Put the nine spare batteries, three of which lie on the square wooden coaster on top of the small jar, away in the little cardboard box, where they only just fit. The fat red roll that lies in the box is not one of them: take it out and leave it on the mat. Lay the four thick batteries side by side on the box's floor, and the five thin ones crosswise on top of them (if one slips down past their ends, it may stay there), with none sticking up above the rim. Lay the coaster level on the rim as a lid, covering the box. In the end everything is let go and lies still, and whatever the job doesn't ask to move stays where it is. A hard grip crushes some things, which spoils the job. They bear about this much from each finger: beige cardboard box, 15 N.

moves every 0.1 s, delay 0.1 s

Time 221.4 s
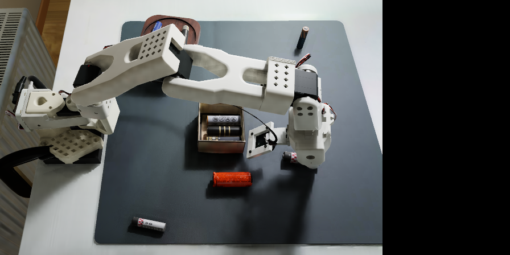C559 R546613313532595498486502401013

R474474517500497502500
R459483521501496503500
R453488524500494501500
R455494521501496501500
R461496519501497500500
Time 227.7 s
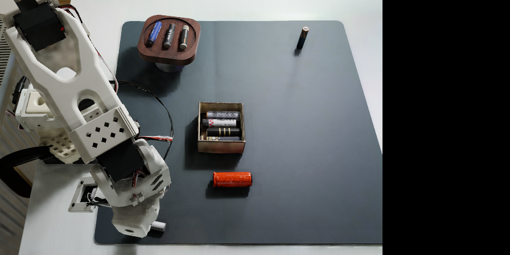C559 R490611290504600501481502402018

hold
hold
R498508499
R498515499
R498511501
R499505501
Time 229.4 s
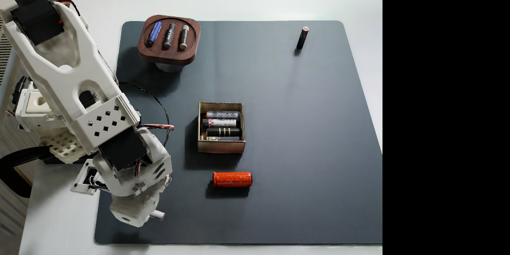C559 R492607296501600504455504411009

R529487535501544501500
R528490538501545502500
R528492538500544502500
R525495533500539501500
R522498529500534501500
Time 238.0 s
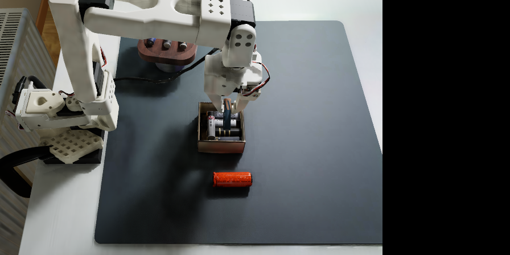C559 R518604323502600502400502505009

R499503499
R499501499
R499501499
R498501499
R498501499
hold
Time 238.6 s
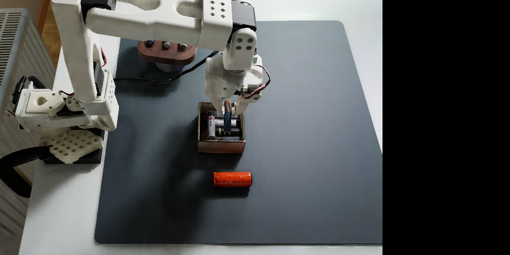C559 R518604323501600502400501505009

hold
hold
R499508501
R499515501
R499511501
R499504501
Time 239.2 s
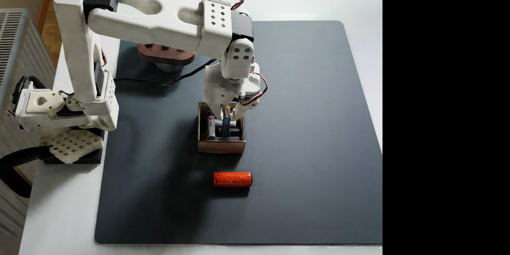C559 R517608323501600502400500505009

R500501501500500500508
R500501501500500500508
R501501501500500500506
hold
hold
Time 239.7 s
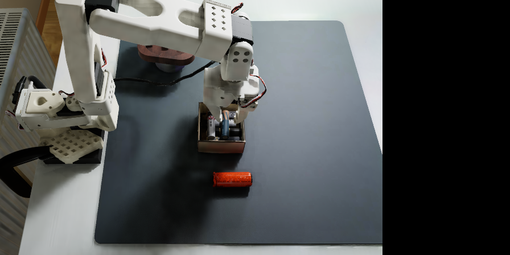C559 R517609323500600502400500505016

hold
hold
R500487503
R499474506500500499500
R492472520
R486473535
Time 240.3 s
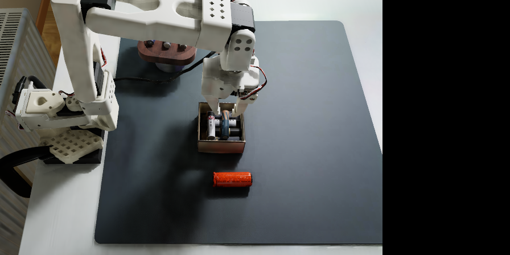C559 R516602326499600502400499506016

R479481546500500500500
R477487552500501500500
R477493549500500500500
R480496545500500499500
R486501533
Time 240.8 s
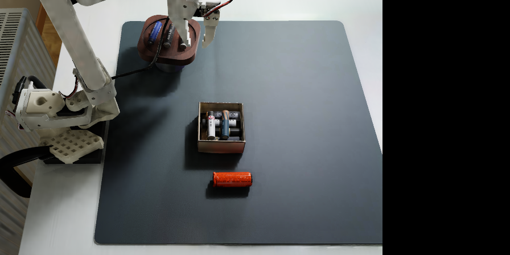C559 R505595352502600502400501508016

R492506521
R496508510499501501500
R498508503
R499505500
R498502500
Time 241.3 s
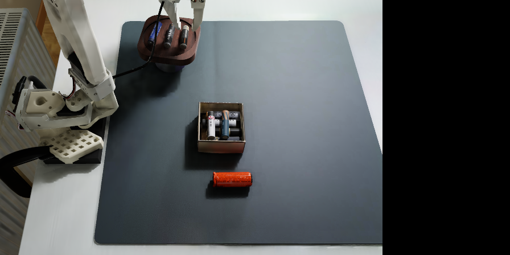C559 R502598357500600501400500508016

hold
hold
R498508500
R497516500
R497511500
R498504500
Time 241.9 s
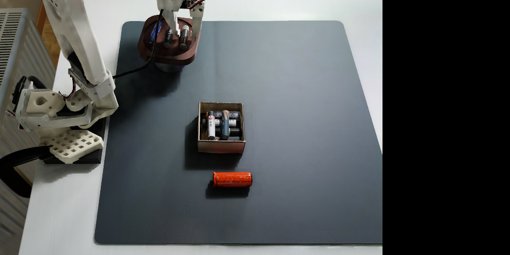C559 R502602357501600501400500508016

R499502500500500500490
R499501500500500500490
R499500500500500500495
hold
hold
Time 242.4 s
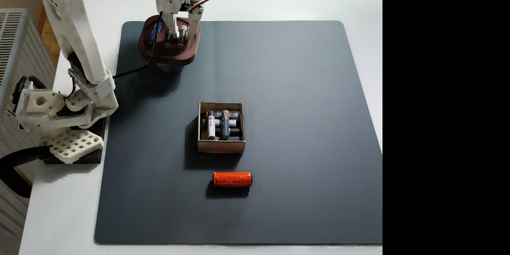C559 R502603357501600501400501509010

hold
R501488497
R503475494
R514481477501499499500
R524492461
R528502450501500500500
R532506448501498499500
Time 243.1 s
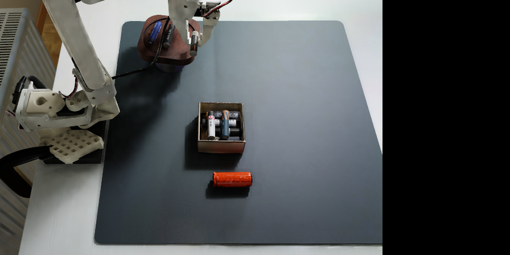C559 R509597343499600501400499505010

R530508451
R527508455501500498500
R520509467
R513511478
R507510489500499499500
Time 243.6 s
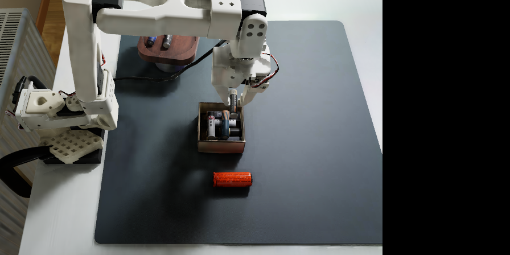C559 R521603323500600502400500503010

R502508495
R500504498
R500501498
R501500497
R501500497
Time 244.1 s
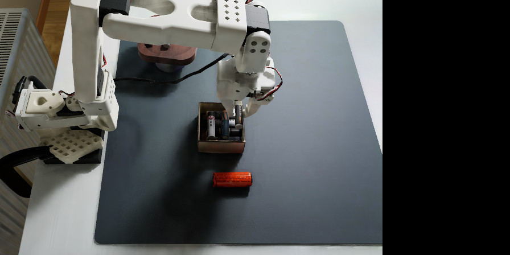C559 R522605323501600502400501502010

R501500498
R501499498
hold
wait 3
R500504499
R500507500500499501500
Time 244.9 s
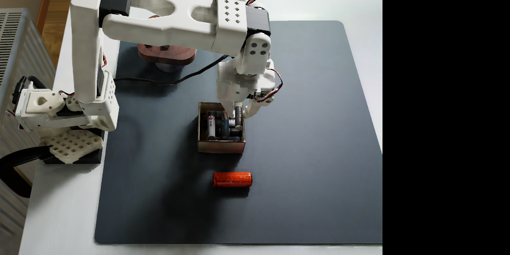C559 R522605322502600502400502503010

R500505500
R499503500
R500502500500500500508
R500501500500500500508
R500501500500500500506
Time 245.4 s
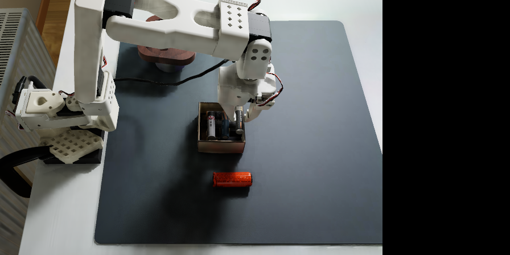C559 R522607322501600502400501502015

hold
hold
hold
R495490507
R490480514500501500500
R481479528500503501500
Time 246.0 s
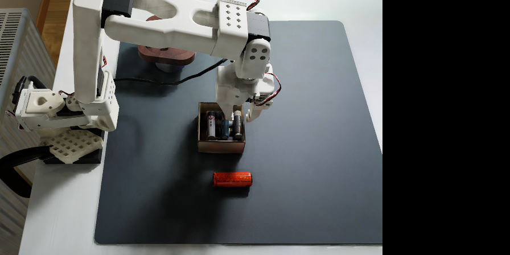C559 R520604324500600502400500503016

R473484539499504501500
R466486546499504501500
R463487549499504501500
R466490547499504500500
R469492543499504500500
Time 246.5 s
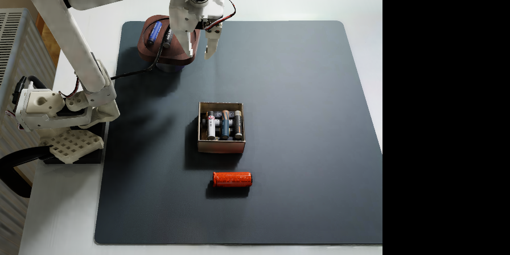C559 R503597347499600500401499513016

R478498532
R486504522501501499500
R493508512
R497508505
R498505500
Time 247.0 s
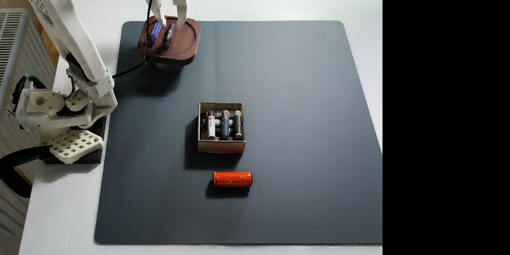C559 R497598357501600501401501516016

hold
R499499502
R499499502
hold
hold
hold
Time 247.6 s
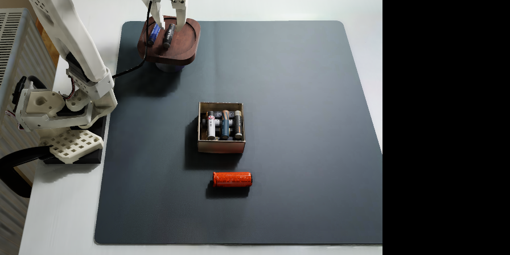C559 R496599357500600500401500516016

R499508501
R499516500
R498512499
R498505499
R500502500500500500489
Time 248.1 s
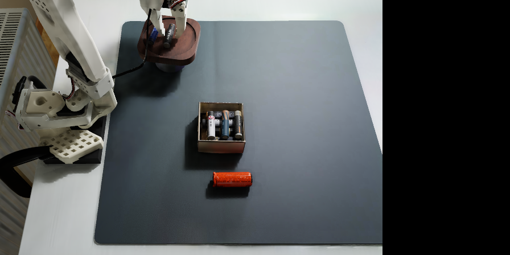C559 R496602358501600501401501516016

R500502499500500500489
R499502499499500500495
hold
hold
hold
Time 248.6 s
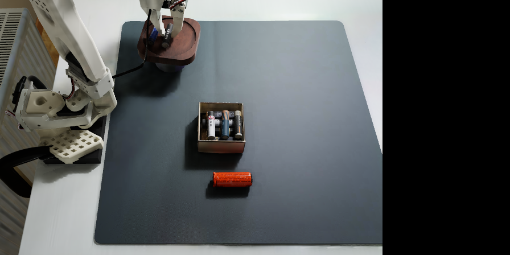C559 R496603358501600501401501516010

R502488497
R504475494500500500500
R514479477501498499500
R522489459502496499500
R526499449501496500500
R529504446501496500500
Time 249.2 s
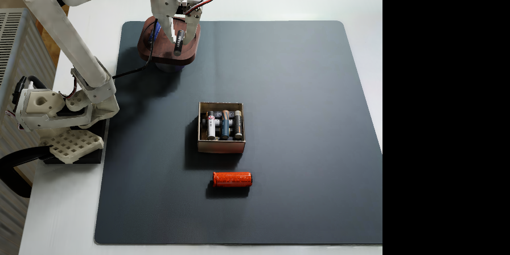C559 R504597343499600500400499508010

R527507449501497499500
R526508453501496498500
R518512468
R510516482500500499500
R503513492
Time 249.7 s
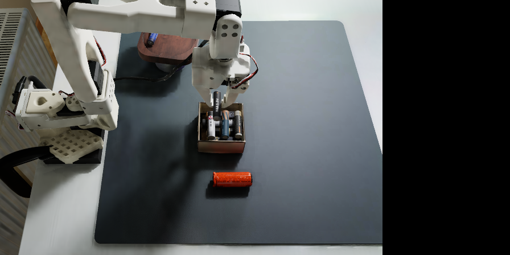C559 R515603323501600502400501502010

R500508496
R501503498
hold
hold
hold
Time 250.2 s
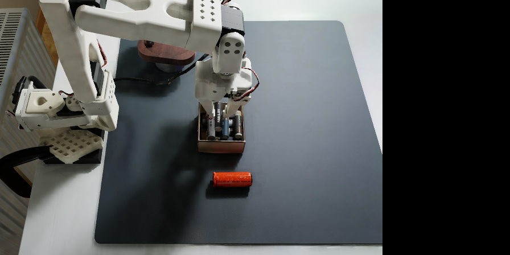C559 R515606323500600502400500503010

hold
hold
hold
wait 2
R500503502
R500506504
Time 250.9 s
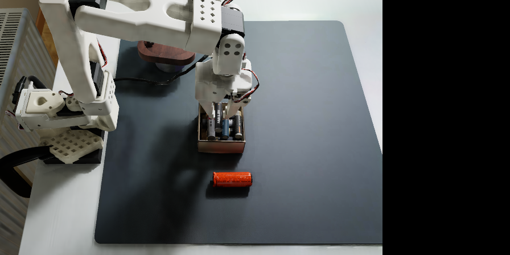C559 R515606322501600502400501503010

R500505503
R500503501
R500502501500500500508
R500501501500500500508
R499501501500500500506
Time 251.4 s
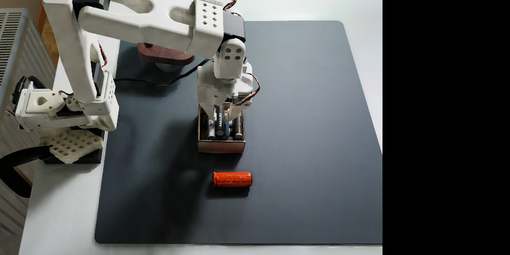C559 R515607322501600502400501503015

hold
hold
hold
hold
R496489507500501499500
R493479513
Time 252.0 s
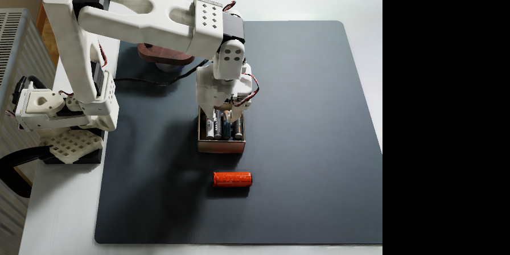C559 R515607323500600502400500504017

R482480526500504501500
R473484537499507501500
R468486545499507501500
R467486548500508500500
R468489545499507500500
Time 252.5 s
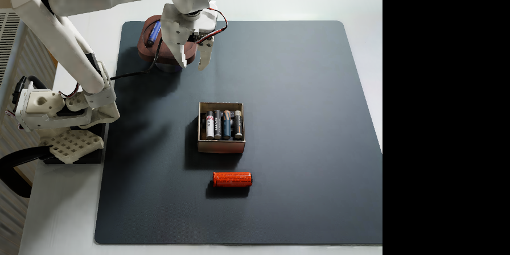C559 R501598344499600500402499518017

R470492542499506501500
R479498532500504500500
R487505523501502499500
R494508511
R498508503500500500500
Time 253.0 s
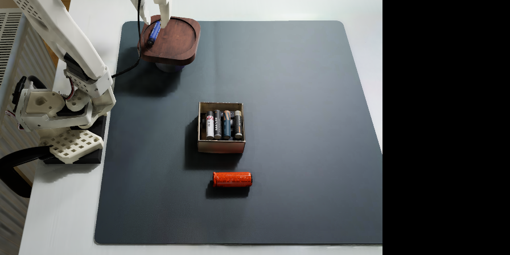C559 R491597359501600501403501525017

R499505499
R499502499
hold
hold
R498508500
R498517500
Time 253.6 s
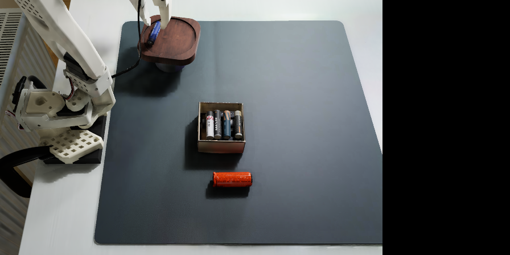C559 R491600359501600501403501526017

R498512499
R498505499
R500501500500500500489
R500501500500500500489
R499501500499500500494
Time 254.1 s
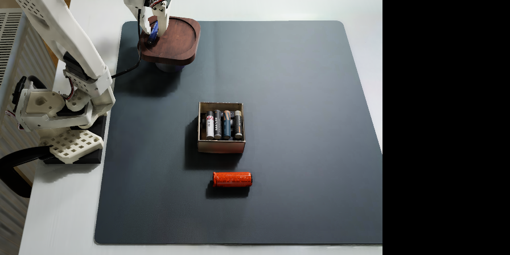C559 R491603359501600501403501526010

hold
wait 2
R502489498
R503477497500499500491
R515481484502497499491
R525490469501495500491
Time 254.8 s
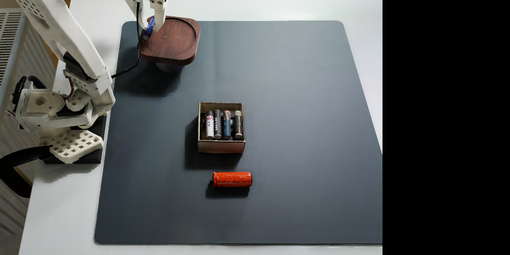C559 R493598356500600499403500522010

R531498460501495500491
R535505457501494499491
R537506456501494499491
R537504455501493498491
R534505460501494497491
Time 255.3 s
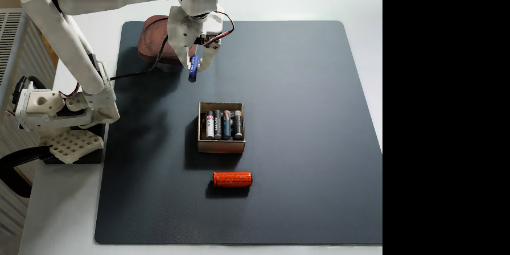C559 R510600333498600501400498508010

R529507465501495497491
R521508476500497498491
R514508485500499498491
R507507492
R502506496
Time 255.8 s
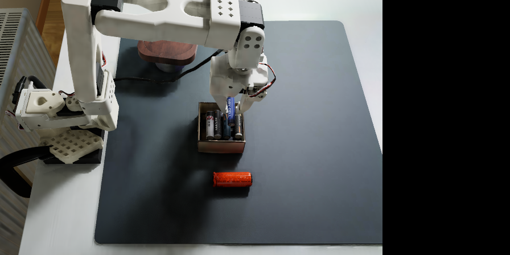C559 R520605323500600502400500503010

R500503498
R500501498
R501499498
R500499498
R500499498
R501499498
